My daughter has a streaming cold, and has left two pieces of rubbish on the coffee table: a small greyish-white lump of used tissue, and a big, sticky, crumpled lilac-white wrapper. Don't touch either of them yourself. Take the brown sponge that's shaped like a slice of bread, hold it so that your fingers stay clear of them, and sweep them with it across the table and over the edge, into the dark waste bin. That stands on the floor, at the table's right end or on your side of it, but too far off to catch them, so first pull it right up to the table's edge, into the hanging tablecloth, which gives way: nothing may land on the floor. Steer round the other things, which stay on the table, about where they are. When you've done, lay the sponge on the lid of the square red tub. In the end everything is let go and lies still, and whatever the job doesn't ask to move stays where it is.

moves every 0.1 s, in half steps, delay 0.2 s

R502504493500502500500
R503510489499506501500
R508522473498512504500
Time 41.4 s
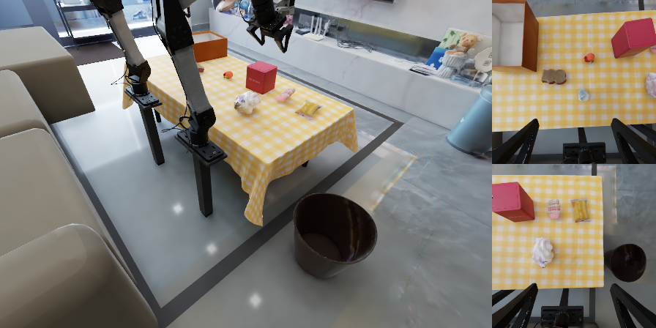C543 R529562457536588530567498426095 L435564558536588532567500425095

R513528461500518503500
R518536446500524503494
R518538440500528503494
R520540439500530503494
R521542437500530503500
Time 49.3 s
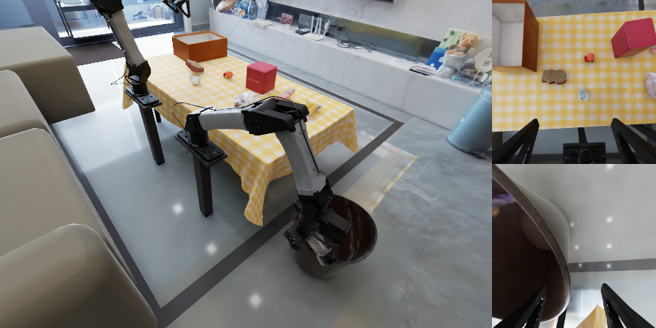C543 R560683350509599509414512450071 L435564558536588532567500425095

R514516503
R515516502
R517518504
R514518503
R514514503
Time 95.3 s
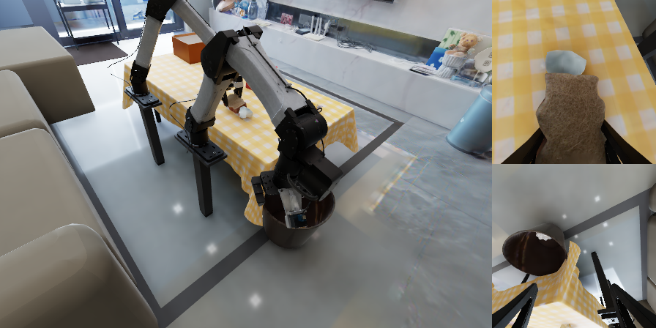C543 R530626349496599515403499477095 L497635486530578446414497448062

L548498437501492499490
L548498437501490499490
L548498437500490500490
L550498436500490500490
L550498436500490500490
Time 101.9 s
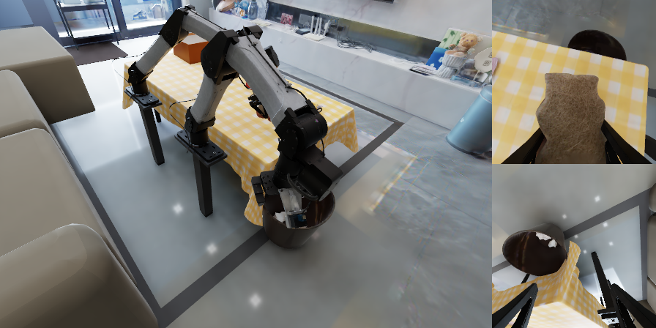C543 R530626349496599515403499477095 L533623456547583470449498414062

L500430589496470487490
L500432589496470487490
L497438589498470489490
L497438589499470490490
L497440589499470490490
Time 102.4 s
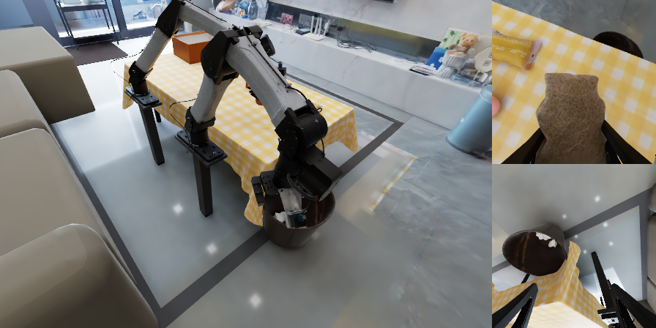C543 R530626349496599515403499477095 L533618474553582479465499406062

L494440589498470491490
L492444592498470491490
L489446591499470493490
L485448590499470493490
L485450590500470494490
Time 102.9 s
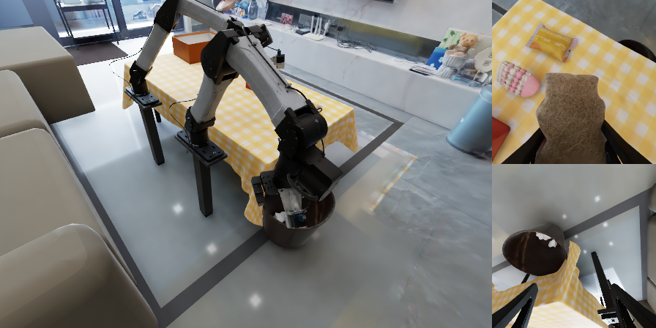C543 R530626349496599515403499477095 L533613492558581489482499402062

L482452590499470496490
L483452591499470496490
L483450591500470494490
L485444590500470492490
L489438589500470492490
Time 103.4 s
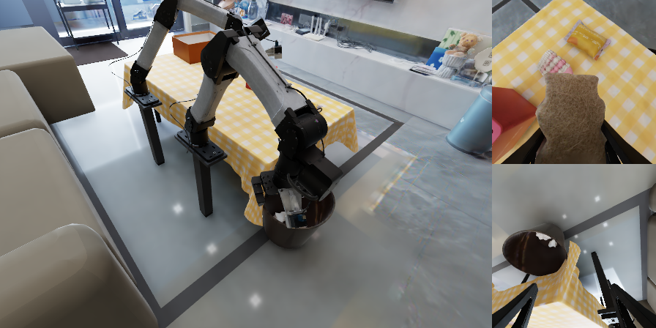C543 R530626349496599515403499477095 L532612510557582499499499400062

L490434590502470490490
L492434592502470490490
L490444593502470490490
L487456590502470493490
L487466587500474494490
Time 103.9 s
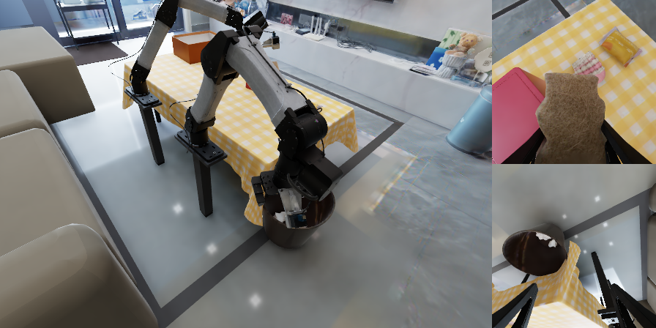C543 R530626349496599515403499477095 L530607528558581510517500401062

L491476579500478494490
L493486561500482497490
L495504548500486500490
L497514535499490501490
L496518531499494501490
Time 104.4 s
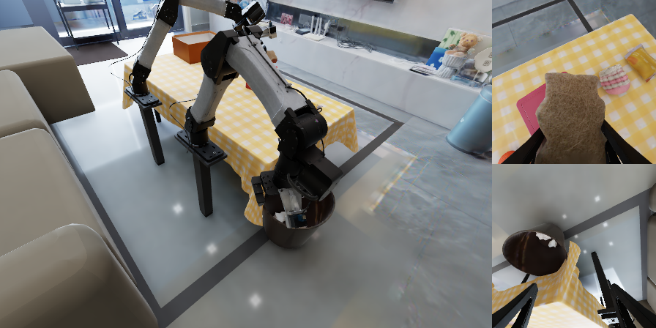C543 R530626349496599515403499477095 L529602543559579518530500404062

L496514528500494500490
L498504521
L501506513
L504510510
L502514511
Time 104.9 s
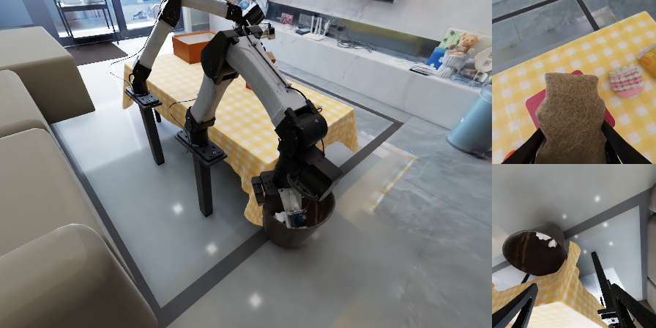C543 R530626349496599515403499477095 L528605547557580520533500405062

L502520514
L499522511
L498524507
L500520503
L500516503
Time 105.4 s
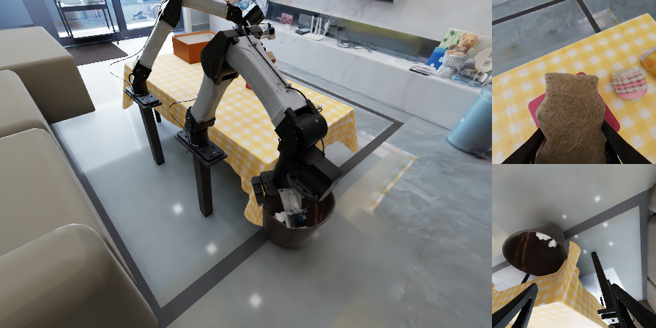C543 R530626349496599515403499477095 L528606549557580520533500406062

L500512503
L499510501
L499510501
L499510501
L499508501
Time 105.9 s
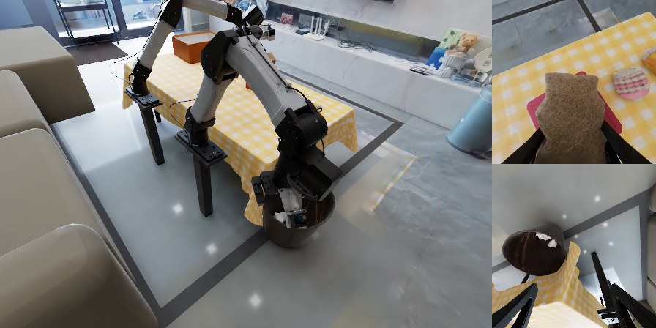C543 R530626349496599515403499477095 L529607549557579520533500406062

hold
hold
hold
hold
hold
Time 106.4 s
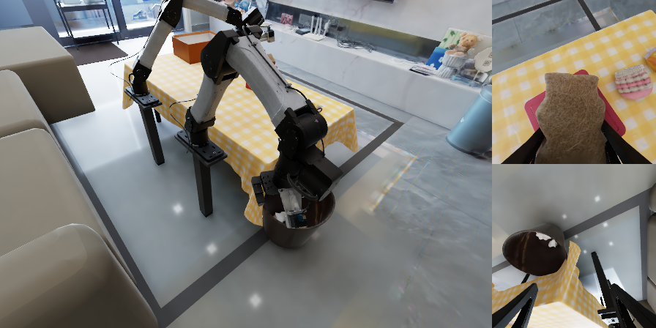C543 R530626349496599515403499477095 L529609549557579521533500406062

L499498499500500500534
L499498499500500500534
L499498499500500500524
L500496500
L500494500
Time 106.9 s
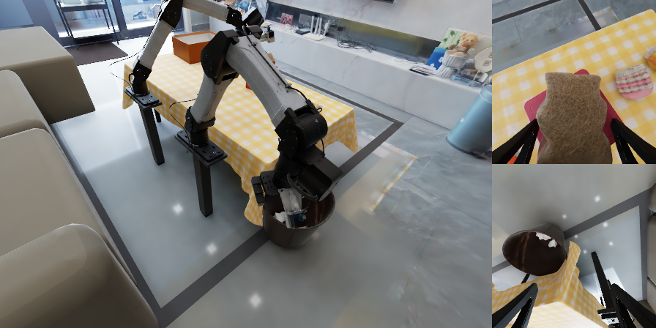C543 R530626349496599515403499477095 L528609549557580520533500406094

L500494500
L494488497
L487480495
L472460490
L460436485
L444402480
L435378476502500493500
L432386476
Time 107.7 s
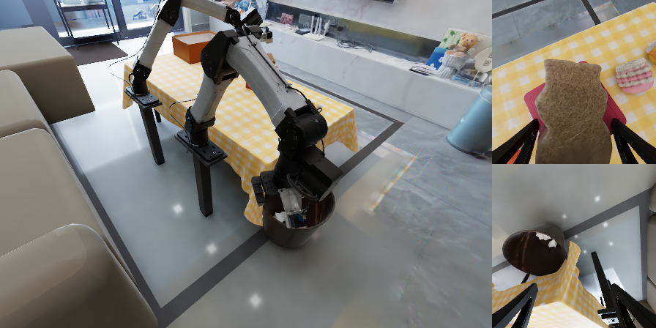C543 R530626349496599515403499477095 L524606548556581520533500406094

L433404477
L448440482
L457466485497500506500
L471484489497500506500
L479490492
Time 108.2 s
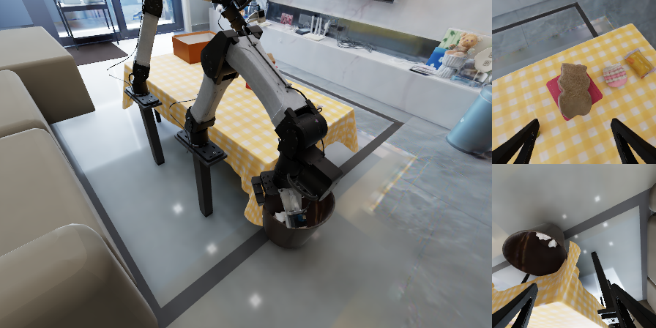C543 R530626349496599515403499477095 L515588545559578521533500406094

L485486495
L487482495
L489482497
L490482495
L492482497
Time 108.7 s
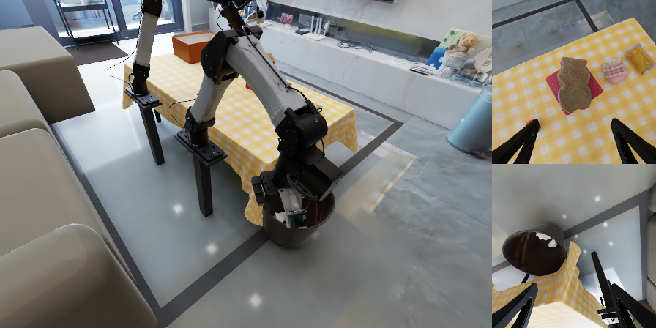C543 R530626349496599515403499477095 L513589544557580520533500406094

L494486497
L496496498
hold
L500504500
hold
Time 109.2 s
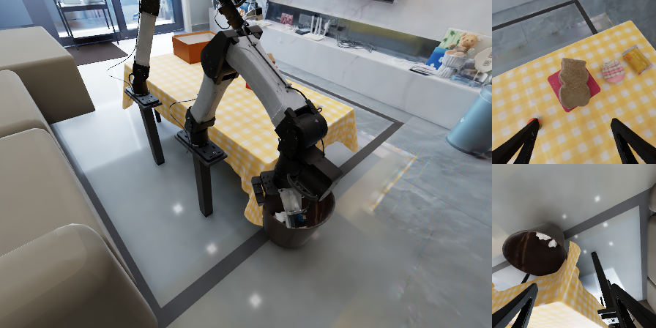C543 R530626349496599515403499477095 L512587544558579520533500406094

hold
hold
hold
hold
hold
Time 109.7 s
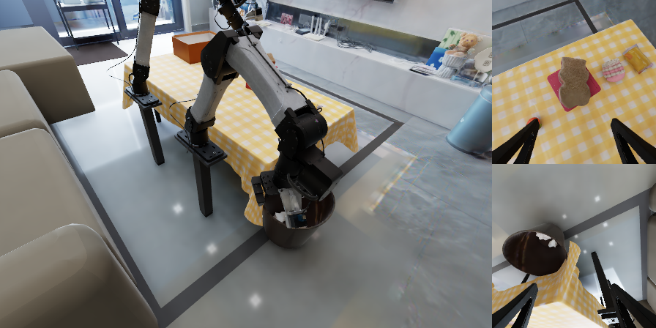C543 R530626349496599515403499477095 L512587544558579520533500406094

hold
hold
hold
hold
hold
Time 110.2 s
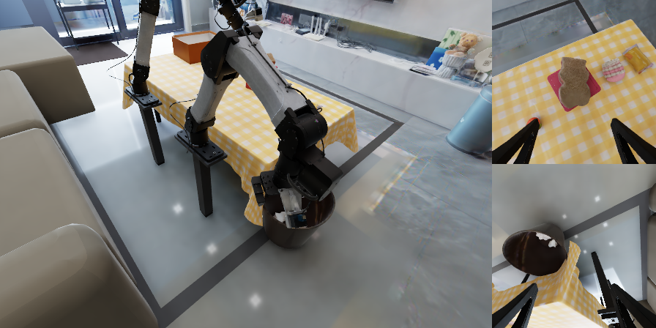C543 R530626349496599515403499477095 L512587544558579520533500406094

hold
hold
hold
hold
hold
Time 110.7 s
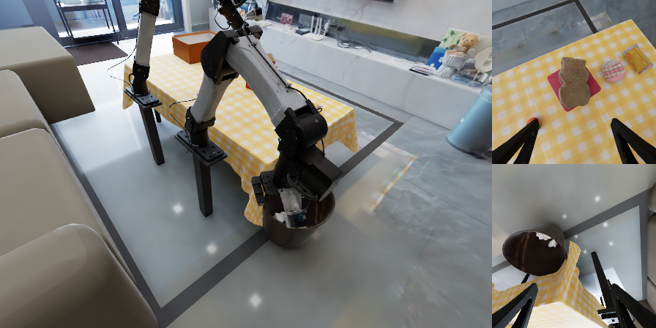C543 R530626349496599515403499477095 L512587544558579520533500406094

done
